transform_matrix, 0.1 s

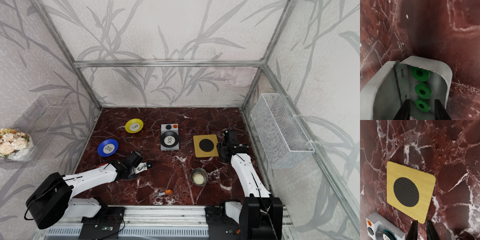R 296 -309 122, 48 -1 -88, -86 -22 -47, 13. L 234 202 30, 44 13 -89, -86 -20 -46, 28. Camera -107 -85 905, 63 1 -78, 1 -100 -1
right matrix: 0.190 -0.857 0.479 0.296 -0.976 -0.220 -0.007 -0.309 0.111 -0.466 -0.878 0.122; gripper: 0.013
left matrix: 0.237 -0.864 0.445 0.234 -0.971 -0.200 0.131 0.202 -0.024 -0.463 -0.886 0.030; gripper: 0.028

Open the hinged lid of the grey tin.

right matrix: 0.190 -0.857 0.478 0.296 -0.976 -0.220 -0.007 -0.309 0.111 -0.465 -0.878 0.122; gripper: 0.014
left matrix: 0.222 -0.867 0.446 0.247 -0.975 -0.193 0.109 0.199 -0.009 -0.459 -0.888 0.035; gripper: 0.041
